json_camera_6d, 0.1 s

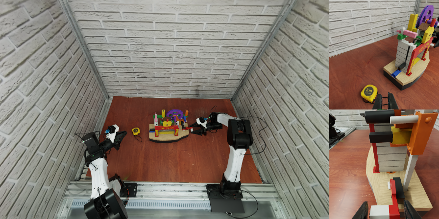R 196 140 938, -97 19 17, -5 -78 62, 47. L -239 141 785, 63 -44 64, 76 51 -40, 8. Camera 915, 2 -62 -79
{"right": {"position": [0.196, 0.140, 0.938], "rotation": [-0.253, -0.596, -0.762, -0.045, -0.780, 0.624], "gripper": 0.047}, "left": {"position": [-0.239, 0.141, 0.785], "rotation": [0.149, -0.738, -0.658, 0.763, 0.509, -0.399], "gripper": 0.008}}

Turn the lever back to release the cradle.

{"right": {"position": [0.196, 0.140, 0.938], "rotation": [-0.252, -0.596, -0.763, -0.045, -0.780, 0.624], "gripper": 0.048}, "left": {"position": [-0.239, 0.141, 0.784], "rotation": [0.150, -0.736, -0.660, 0.762, 0.511, -0.397], "gripper": 0.008}}
